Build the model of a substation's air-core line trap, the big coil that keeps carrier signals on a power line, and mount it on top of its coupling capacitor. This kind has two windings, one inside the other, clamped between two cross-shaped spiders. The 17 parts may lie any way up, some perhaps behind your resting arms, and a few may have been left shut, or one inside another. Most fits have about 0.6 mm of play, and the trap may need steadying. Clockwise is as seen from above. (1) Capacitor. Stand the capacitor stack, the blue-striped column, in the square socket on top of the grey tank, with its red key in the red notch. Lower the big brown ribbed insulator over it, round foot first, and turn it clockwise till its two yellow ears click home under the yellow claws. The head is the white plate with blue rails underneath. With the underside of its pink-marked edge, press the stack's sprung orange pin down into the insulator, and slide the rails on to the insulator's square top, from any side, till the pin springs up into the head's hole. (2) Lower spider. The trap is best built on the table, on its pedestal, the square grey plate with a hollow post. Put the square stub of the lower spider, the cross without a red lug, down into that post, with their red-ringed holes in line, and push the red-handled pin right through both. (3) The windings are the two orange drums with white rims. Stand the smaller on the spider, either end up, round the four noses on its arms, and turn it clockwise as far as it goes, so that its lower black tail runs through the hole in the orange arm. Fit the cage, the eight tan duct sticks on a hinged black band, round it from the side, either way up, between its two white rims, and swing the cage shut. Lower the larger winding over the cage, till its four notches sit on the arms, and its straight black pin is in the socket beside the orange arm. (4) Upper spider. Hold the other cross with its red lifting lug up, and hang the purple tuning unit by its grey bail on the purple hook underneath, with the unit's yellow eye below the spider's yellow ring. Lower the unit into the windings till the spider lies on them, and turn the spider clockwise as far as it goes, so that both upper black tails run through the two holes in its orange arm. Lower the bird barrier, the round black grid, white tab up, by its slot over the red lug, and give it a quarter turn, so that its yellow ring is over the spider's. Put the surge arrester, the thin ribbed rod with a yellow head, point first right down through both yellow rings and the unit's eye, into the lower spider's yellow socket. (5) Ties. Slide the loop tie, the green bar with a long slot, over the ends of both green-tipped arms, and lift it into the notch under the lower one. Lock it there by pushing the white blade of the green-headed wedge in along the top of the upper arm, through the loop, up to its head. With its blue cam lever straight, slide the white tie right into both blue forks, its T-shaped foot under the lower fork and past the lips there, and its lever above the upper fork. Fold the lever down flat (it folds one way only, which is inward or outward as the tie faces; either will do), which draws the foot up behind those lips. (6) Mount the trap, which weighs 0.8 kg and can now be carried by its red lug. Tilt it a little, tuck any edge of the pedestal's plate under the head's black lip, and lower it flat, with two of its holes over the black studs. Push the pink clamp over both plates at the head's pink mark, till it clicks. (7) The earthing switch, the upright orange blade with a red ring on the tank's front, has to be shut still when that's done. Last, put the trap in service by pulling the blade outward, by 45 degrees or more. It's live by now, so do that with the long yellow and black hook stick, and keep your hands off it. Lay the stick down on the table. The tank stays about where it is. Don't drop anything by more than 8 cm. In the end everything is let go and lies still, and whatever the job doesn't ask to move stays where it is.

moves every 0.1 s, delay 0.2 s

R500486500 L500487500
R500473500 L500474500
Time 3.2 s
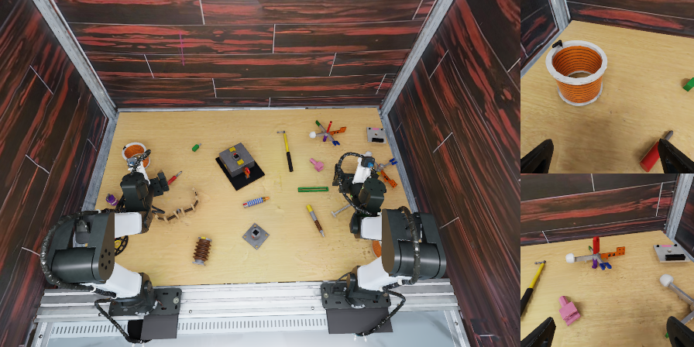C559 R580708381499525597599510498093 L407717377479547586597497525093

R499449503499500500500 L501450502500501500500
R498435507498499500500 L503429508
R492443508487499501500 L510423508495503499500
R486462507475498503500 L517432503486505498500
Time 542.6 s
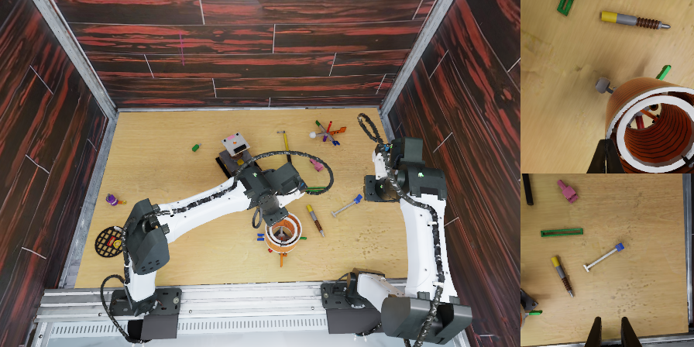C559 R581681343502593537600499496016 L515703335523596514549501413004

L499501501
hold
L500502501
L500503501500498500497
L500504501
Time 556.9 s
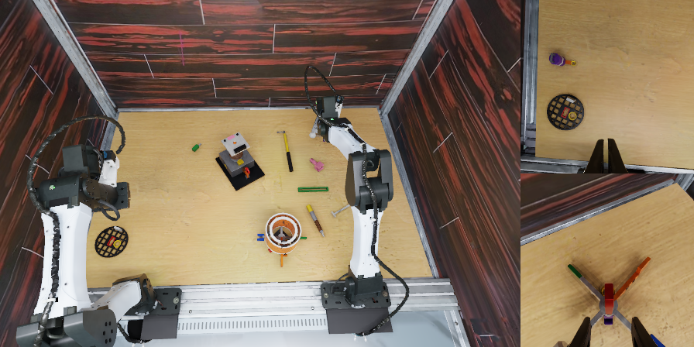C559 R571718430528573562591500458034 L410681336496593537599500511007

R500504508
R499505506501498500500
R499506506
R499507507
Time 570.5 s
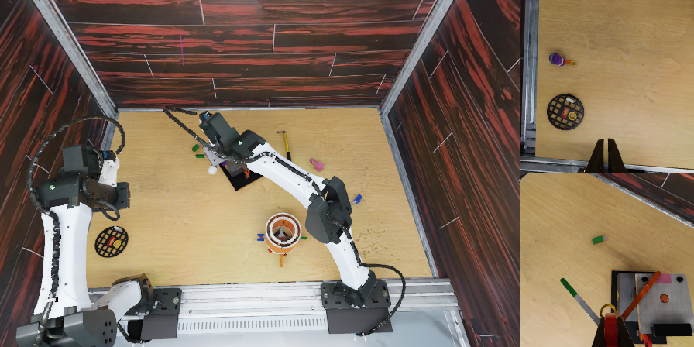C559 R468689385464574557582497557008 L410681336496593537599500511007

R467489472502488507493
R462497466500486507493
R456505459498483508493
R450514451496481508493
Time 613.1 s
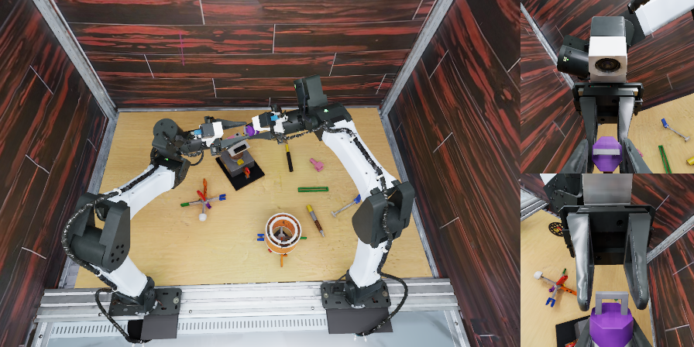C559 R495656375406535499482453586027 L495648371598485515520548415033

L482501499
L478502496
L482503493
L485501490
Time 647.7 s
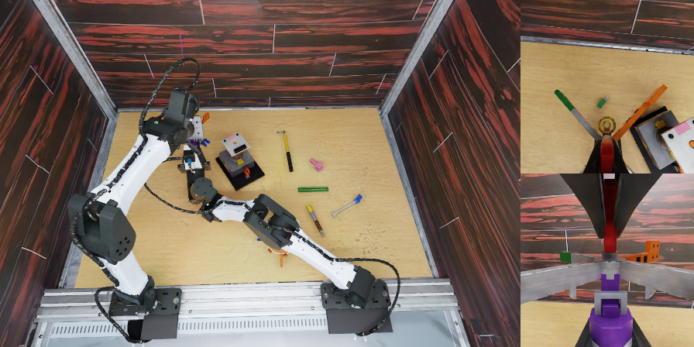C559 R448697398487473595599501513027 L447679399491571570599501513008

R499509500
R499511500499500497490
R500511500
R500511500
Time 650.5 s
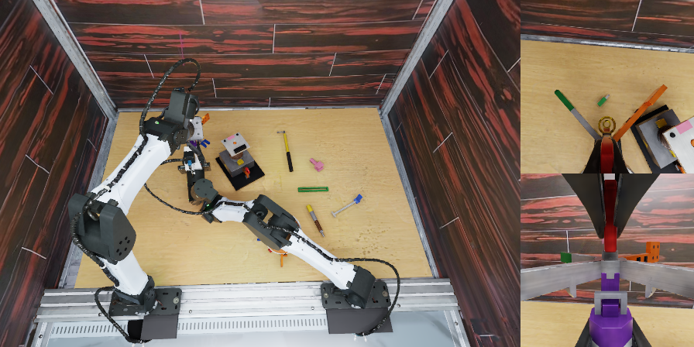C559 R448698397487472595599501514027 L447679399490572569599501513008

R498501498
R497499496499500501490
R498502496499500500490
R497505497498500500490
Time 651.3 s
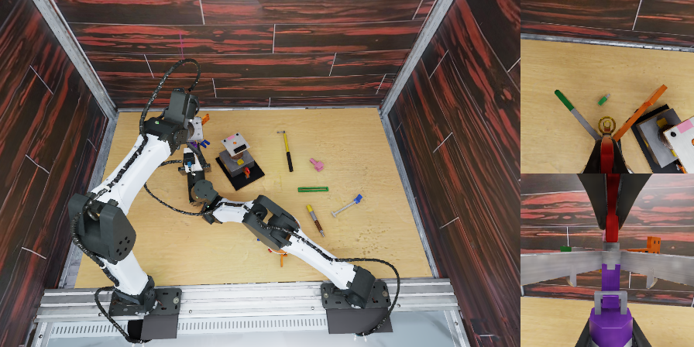C559 R448699397486473595599499514027 L447680398490572569599501513008

R499507502 L501498502
R500507502 L501498502
R500506502 L501497502
R500506502 L501497502
R500507502 L501497502
R499506502 L501497502
R499507502 L501497502
R500506502 L501497502
R499506502 L501497502
R499506502 L501497502
R499506502 L501497502
R500506502 L501497502
R500506502 L501497502
R494493493501498502490 L501497502
R487480485504495505490 L501497502
R488481486504495505516 L501497502
R489481486504496505516 L501497502
R489482487504496505514 L501497502
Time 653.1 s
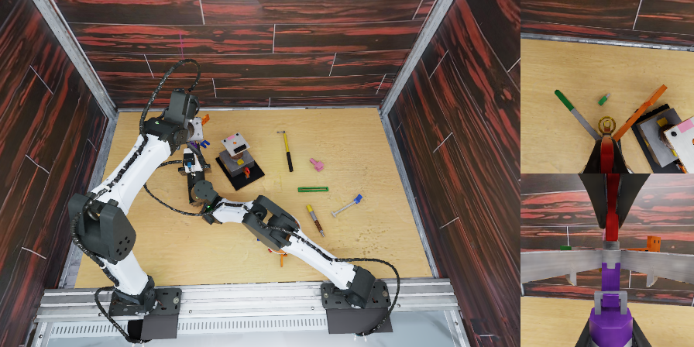C559 R448700397486473595599499514027 L447680398490572568599501513008

R489481487504496505500 L501495504503500499493
R489481487504496505500 L502494505503500498493
R489481487504496505500 L502494505503500498493
R489482483504496505500 L502494505503500498493
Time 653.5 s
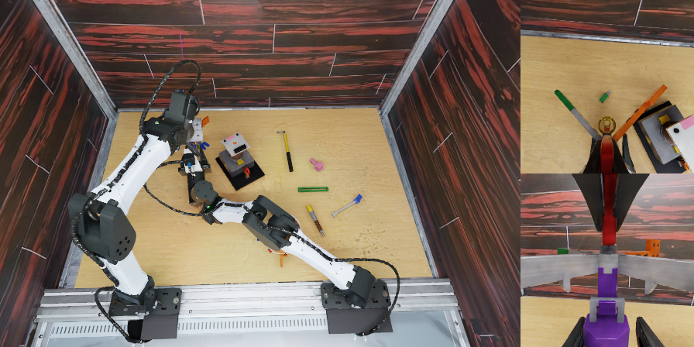C559 R448700397487473595599499514041 L446681397490574567599502513008

R490483479504496505500 L502494505503500498493
R491485473504496505500 L502494505504500498493
R493487471504496505500 L502494505503500498493
R492480472505496506500 L502494505503501499493
R490472472506495507500 L502494505503501499493
R491467473506495508500 L502494505503500498493
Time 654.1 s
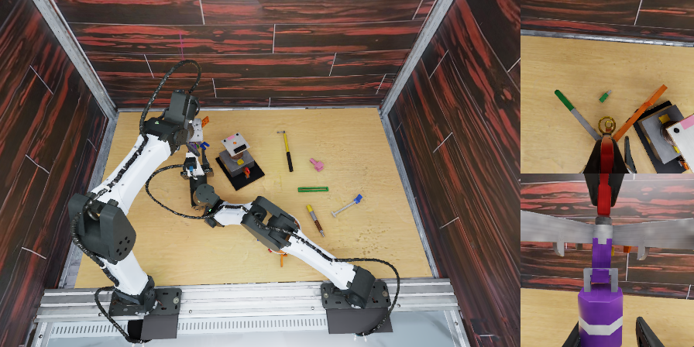C559 R449705395487475596599497513041 L446681397490574567599502513008

R493467474506496508500 L502494505503500498493
R492463475506496509500 L502494505503500498493
R492457474507496510500 L502494505503500499493
R492457474507496510500 L502494505503500499493
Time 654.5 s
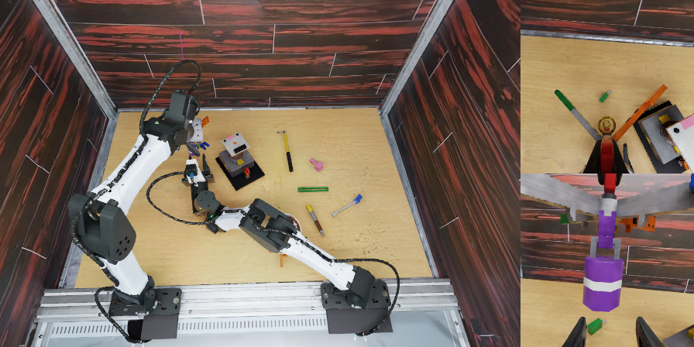C559 R450709391486476596599495513041 L446681397490574567599502513008

R492455476507496510500 L502494505503500499493
R491451480507496511500 L502494505503500499493
R491450482507495511500 L502495505503500499493
R490451483507495511500 L502495505503500499493
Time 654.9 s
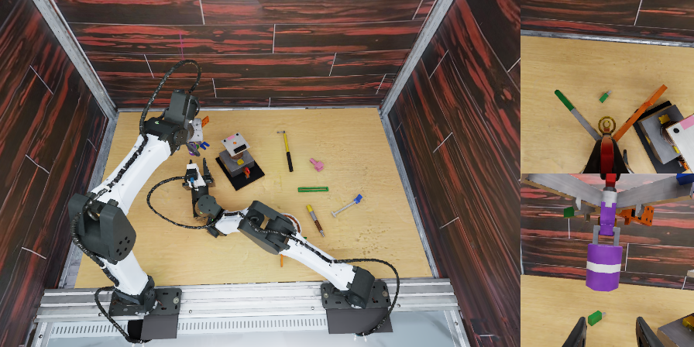C559 R450711389486476596599494513041 L446681397490574567599502513008

R490451484507495511500 L501496504
R490451484507495511500 L501497504
R489451484507495511500 L501497504
R489451484507495511500 L501497504
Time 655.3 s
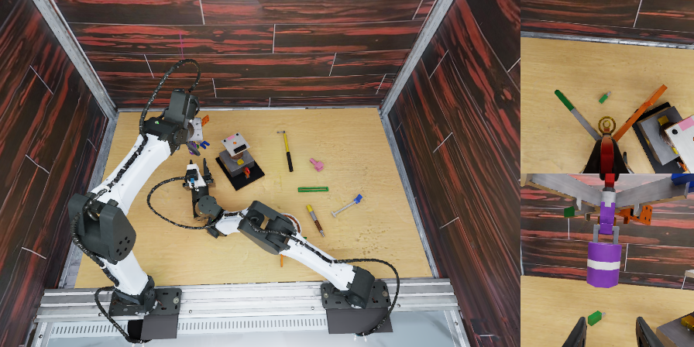C559 R450711388486476596599494513041 L447680398490573568599502513008

R489451484507495510500 L501497503
R489451484507495511500 L501497503
R489451484507495510500 L501497503
R489451484507495511500 L501497503
R489451484507495511500 L501497503
R489451484507495511500 L501498503
R489452484507495510500 L501499502
R489451484507495510500 L500499501
R491454486506496510500
R492461488506496508500
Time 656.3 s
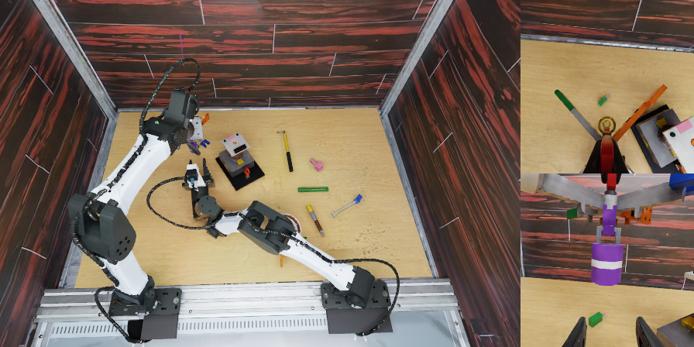C559 R450709388486475596599496513041 L447679398490572569599501513008

R493466490505497507500
R493468490505497507500
R493468490505497506500
R493468490505497506500
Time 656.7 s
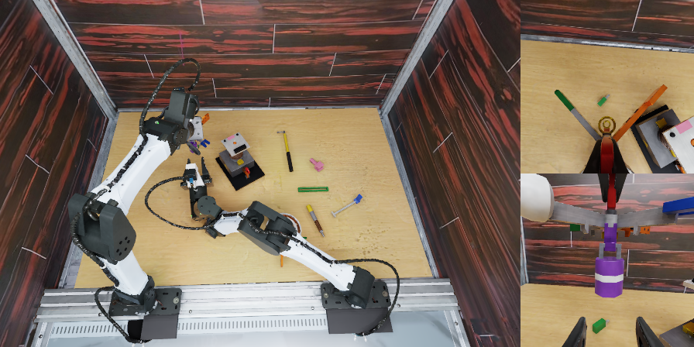C559 R449706387486474595599498514041 L447679398490572569599501513008

R493468490504497506500
R493468490504496507500
R493468490504496507500
R493469490504497507500
R495468489504497506500
R496468488504498505500
R497469489504498505500
R497470490504498505500
R497472491503498505500
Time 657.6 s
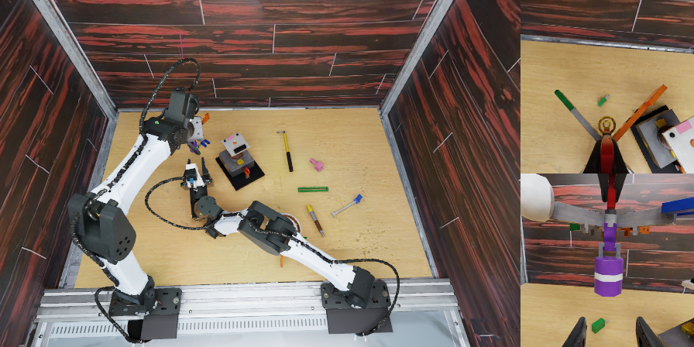C559 R450706387486474596599497513041 L447679399490572569599501513008

R497473492503498505500
R497473492503498505500
R496473493503498505500
R496473493503498506500
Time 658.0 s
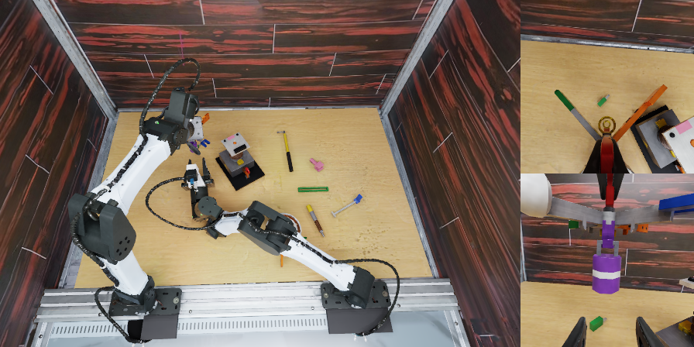C559 R450707387486474596599496513041 L447679399490572569599501513008

R496472493504498506500
R495472493504498506500
R495472492504498506500
R495472492504498506500
R495472492504498506500
R495472493504498506500
R495472493504498506500
R495473493503498505500
R495473493503498505500
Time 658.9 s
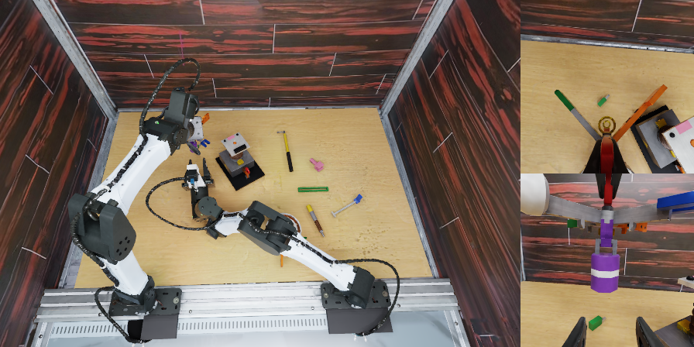C559 R451707387487474596599496513041 L447679399490572569599501513008

R495473494503498505500
R495475493503498505500
R495477493503498505500
R495478494503498504500
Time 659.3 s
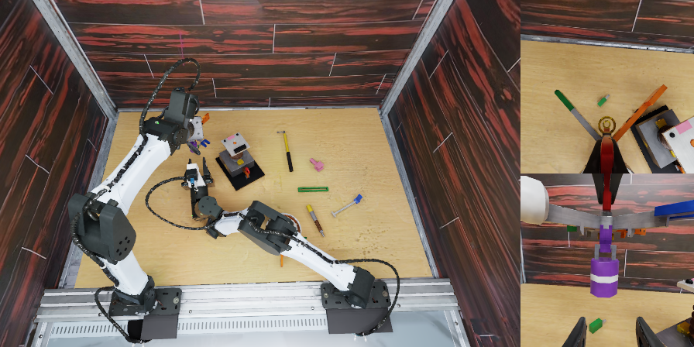C559 R451706387487474596599497513041 L447679399490572569599501513008

R495478494503498504500
R495478493503498504500
R495478493503498504500
R495478493503498505500
R495478493503498505500
R495478493503498505500
R495478494503498504500
R495478494503498504500
R495479494503498504500
R496481495503498504500
R496482496502498504500
R496483496502498503500
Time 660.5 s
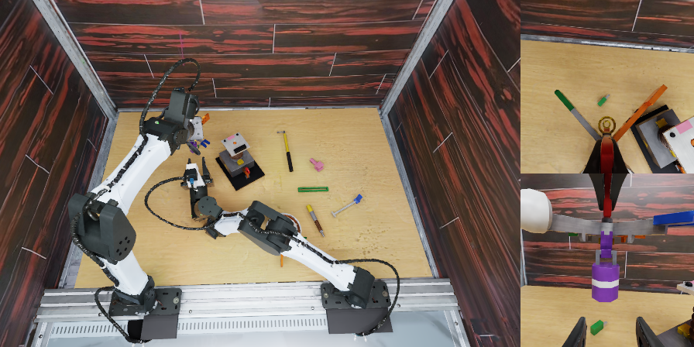C559 R450705386487473595599498513041 L447679398490572569599501513008

R496483496502498503500
R496483496502498503500
R496484496502498503500
R496485496502498503500
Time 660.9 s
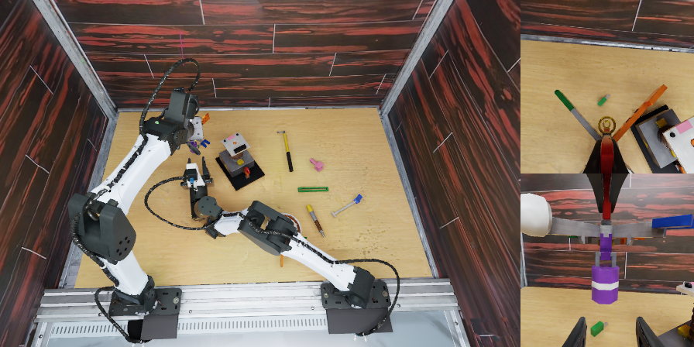C559 R450704386487473595599498513041 L447679398490572569599501513008

R496487496502498503500
R496490496502498502500
R497491497
R497491497
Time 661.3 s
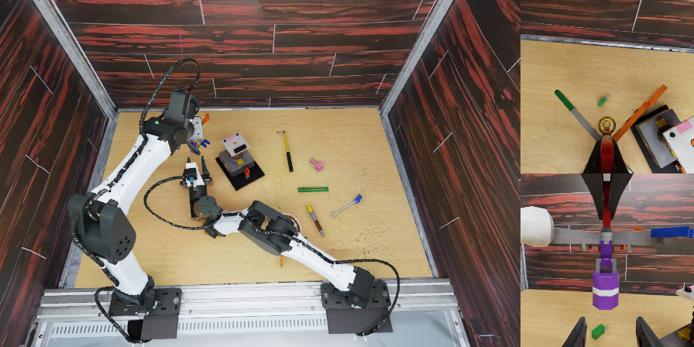C559 R450703386487472595599499513041 L447679398490572569599501513008

R493491495501498498500
R489492492501497494500
R487492491500496490500
R486494491500496487500
R486496493500496485500
R486499494499496484500
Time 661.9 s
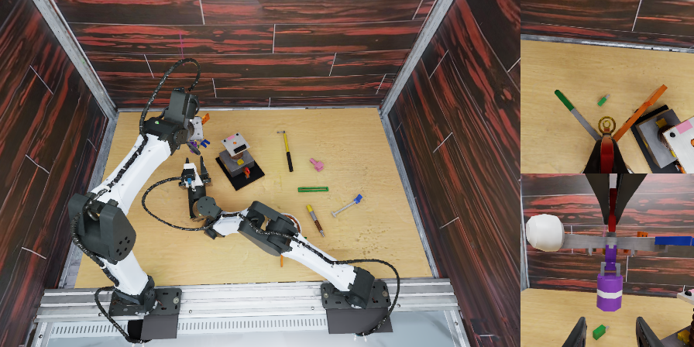C559 R449701384486472595599496514041 L447679398490572569599501513008

R486502494499496482500
R485502493499495482500
R485500493499495482500
R486500492499495481500
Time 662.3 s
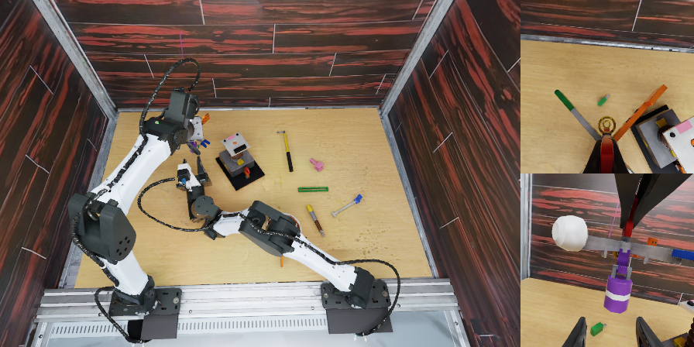C559 R447701383481475595598484515041 L447679398490572569599501513008

R487501492499495481500
R487501492499494480500
R487503492499494480500
R488503492499494479500
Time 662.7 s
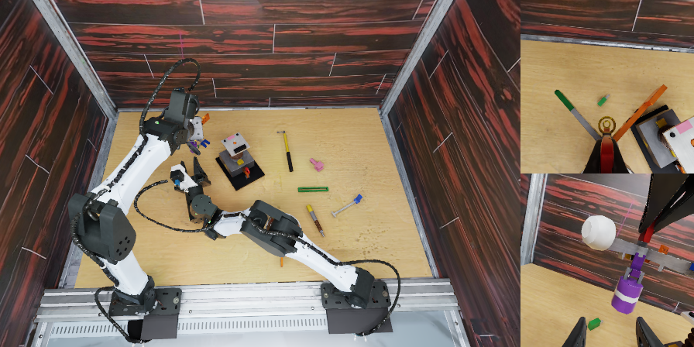C559 R445700382475480595593469517041 L447679398490572569599501513008

R491503494499494479500
R493504496499494479500
R495504497499493479500
R496504497498493480500
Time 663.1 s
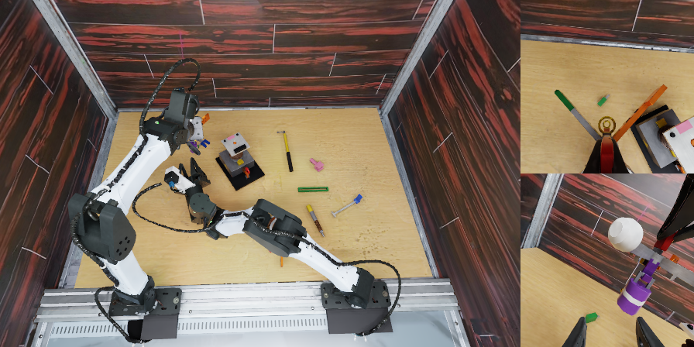C559 R444701380469486594585452521041 L447679398490572569599501513008

R498504497498492480500
R499503498497491481500
R502503500497491483500
R505504502496491484500
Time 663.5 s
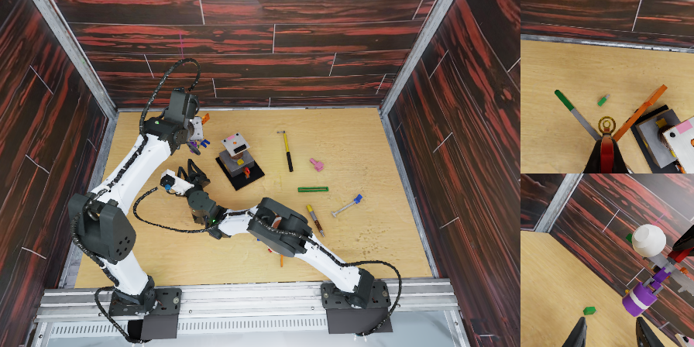C559 R443701378461493592573437527041 L447679398490572569599501513008

R507506503496490485500
R509508503495490485500
R511509502493489486500
R513509501492489487500
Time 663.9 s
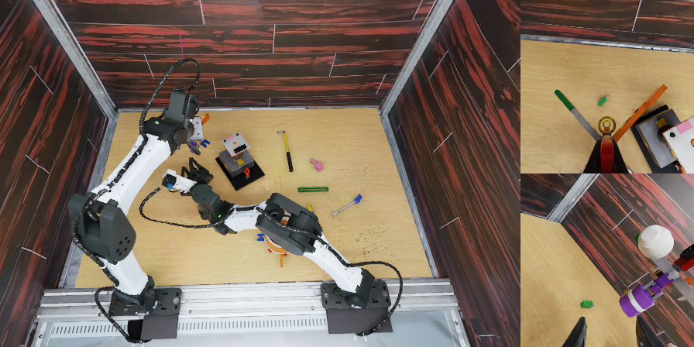C559 R445701379454502589561428534041 L447679398490572569599501513008

R516510499491488488500
R518512498490488489500
R523515494488487488500
R526518492487486488500
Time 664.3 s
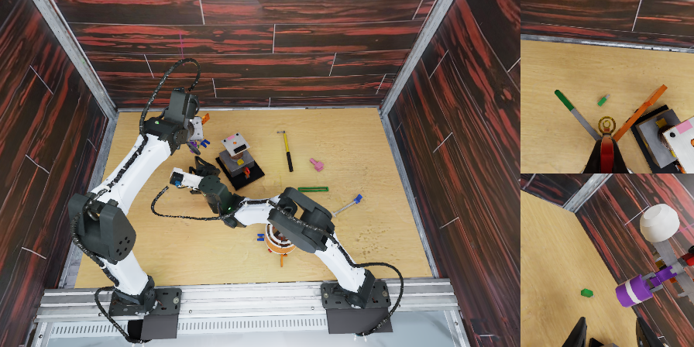C559 R450702380447514583549424544041 L447679398490572569599501513008

R532519488485486489500
R536518486484486490500
R528517487486488492500
R529515486487490494500
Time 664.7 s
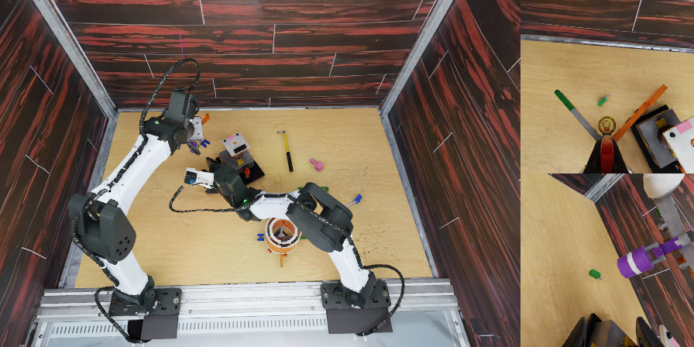C559 R460705379441529575535426557041 L447679398490572569599501513008

R532516485486491496500
R533517484487492496500
R537510491488495498500
R538505495489497500500
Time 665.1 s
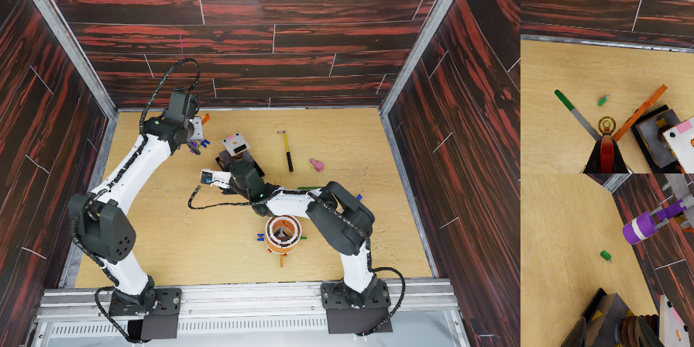C559 R471707377438541567527431567041 L447679398490572569599501513008

R532505495490498501500
R532503501489503501500 L505490501500502500493
R533502505488506501500 L510480502500504500493
R529504505488507501500 L511477503500504500493
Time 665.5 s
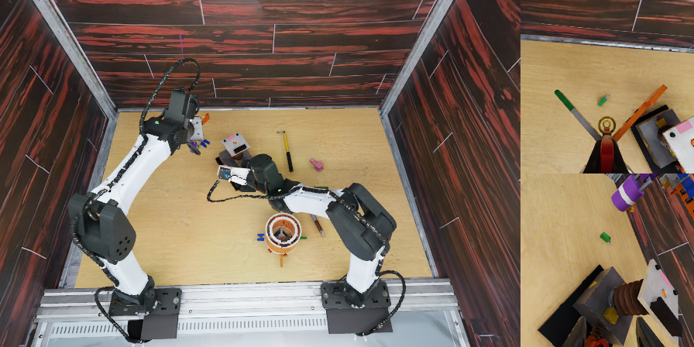C559 R484705378438546563527436572041 L447679398490572569599501513008

R534503507488510501500 L519474501499508500493
R536503506487511502500 L524482498496512501493
R535503505487511502500 L524492495493513502493
R538500505487512502500 L526499493492515503493
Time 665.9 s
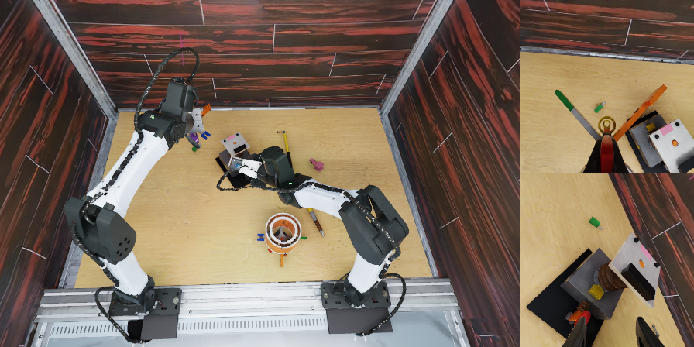C559 R494703382443550565533441574041 L449669399493568573599499510008

R535501503487512502500 L526504492492515503493
R532501503487511502500 L525505492492515503493
R522501502490508502500 L521506495493512502493
R518500501491507502500 L518506496494510502493
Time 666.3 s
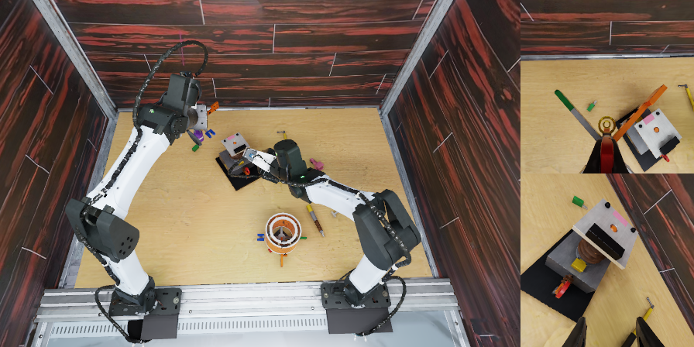C559 R505701384451555567543448574041 L456664397500570572600501499008

R516500499492506502500 L517507496495509502493
R516499500493506502500 L517508496495509502493
R515498501494506502500 L516507498495509501493
R511498501495505502500 L514506499496508501493
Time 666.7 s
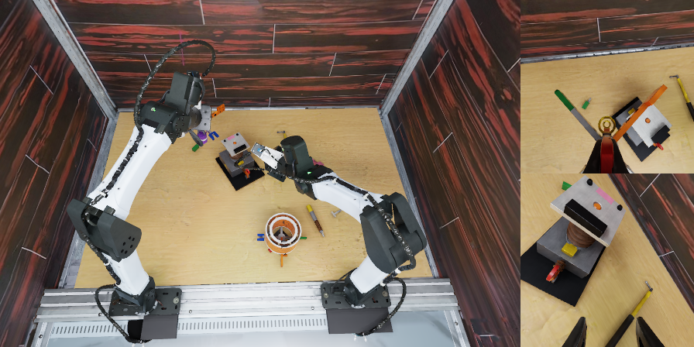C559 R512701385456559567549453574041 L459663395505572570600502491008

R510499501495505502500 L513506500496507500493
R510499501495505502500 L513506499496507501493
R510498502496505502500 L514506499496507500493
R510497502496505502500 L514505499497507500493
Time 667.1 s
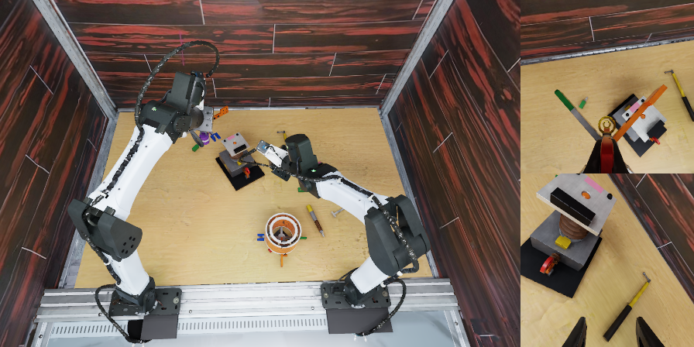C559 R515700385458561567552456573041 L461662395507572569599502487008

R507497502497504502500 L512507500497506500493
R504498502497503502500 L510508501497505501493
R502499501498502501500 L509507501497504501493
R502500501 L508507501497504500493
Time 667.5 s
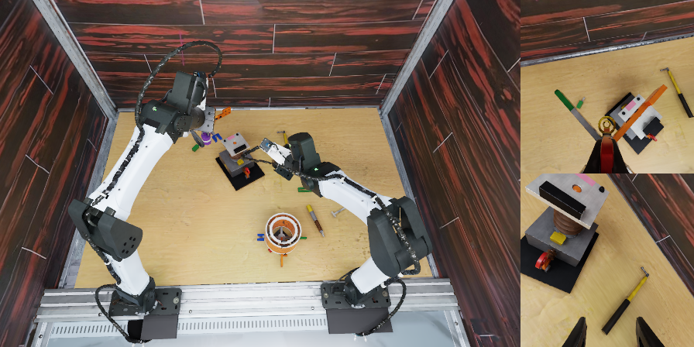C559 R518699385460562567554458572041 L463662394510572568599502484008

R502500501 L508507502497503500493
R502500501 L508507502497503500493
R502500501 L507507502497503500493
R501500501 L507507502497503500493
R501500502 L507507502497503500493
R501499502 L507507502497503500493
